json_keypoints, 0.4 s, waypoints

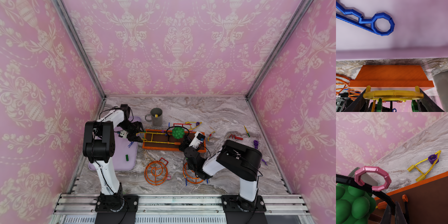R 322 -48 95, 98 10 -20, -4 -81 -58, 6. L 349 222 61, -3 -50 -87, 100 -6 0, 65. Camera -120 58 882, 63 0 -78, 0 -100 0
{"right": {"points": [205.2, -59.2, 118.7, 322.8, -37.0, 102.7, 321.8, -58.3, 87.5]}, "left": {"points": [351.7, 281.4, 165.1, 391.1, 219.0, 61.3, 306.2, 224.1, 60.9]}}

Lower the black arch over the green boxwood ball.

{"right": {"points": [206.2, -61.0, 117.8, 323.6, -41.2, 99.8, 322.9, -57.5, 88.2]}, "left": {"points": [348.8, 261.3, 164.9, 386.6, 198.6, 61.5, 305.2, 203.2, 61.1]}}
